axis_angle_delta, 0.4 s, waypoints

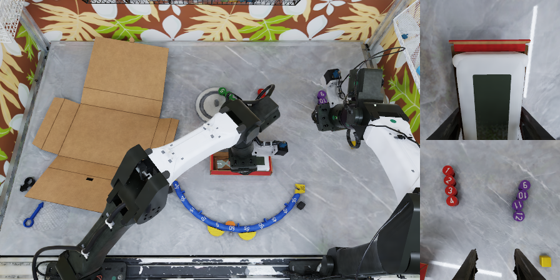R 397 -313 129, 51 9 -86, 17 -98 -1, 44. L 290 -103 53, -5 -16 -99, -100 2 5, 58. Camera -4 -2 854, 41 -1 -91, -1 -100 0

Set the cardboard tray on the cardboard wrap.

right position: 6.3 3.8 1.5; rotation: -0.03 -0.13 -0.99 2.3; gripper: 4.5
left position: 2.5 5.7 3.1; rotation: 0.07 -0.15 0.99 16.3; gripper: 1.7
